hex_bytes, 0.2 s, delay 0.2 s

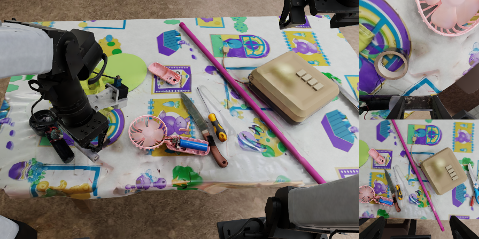R 230 255 385, -5 89 45, 100 1 10, 88. L -159 505 288, 9 99 -7, 75 -12 -65, 37. Camera 570, 5 82 58, 100 -6 0

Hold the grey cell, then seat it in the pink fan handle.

70B631981AA181A94258385984F7AB6F484F46BBA7
